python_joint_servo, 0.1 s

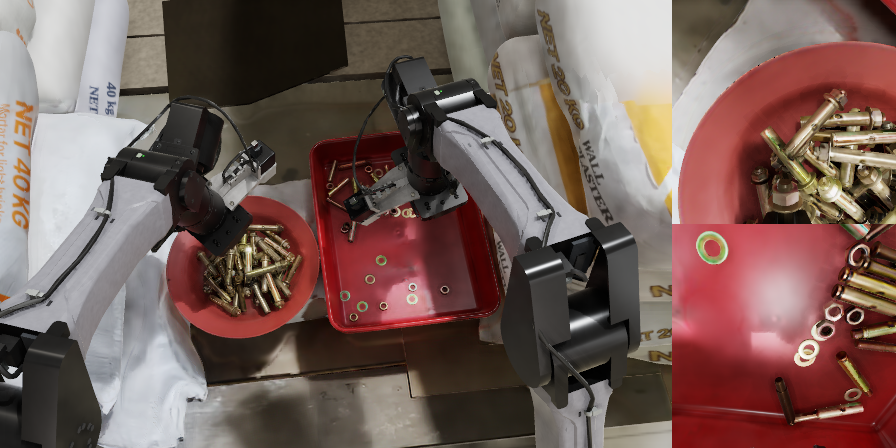R joints 13 125 109 -68 8 -93, 442 -176 185, 11 -10 -99, 96 28 8, 28. L joints -18 117 94 -51 7 28, 428 102 187, 23 -19 -96, -74 -67 -5, 9. Camera 52 -21 934, 44 -3 -90, -10 -99 -2
right.servo_j([0.232, 2.182, 1.905, -1.189, 0.133, -1.628])
right.gripper.move(0.028)
left.servo_j([-0.315, 2.038, 1.648, -0.890, 0.115, 0.496])
left.gripper.move(0.009)

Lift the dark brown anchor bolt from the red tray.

right.servo_j([0.247, 2.177, 1.832, -1.074, 0.307, -1.770])
left.servo_j([-0.310, 2.043, 1.645, -0.938, 0.153, 0.519])
left.gripper.move(0.000)
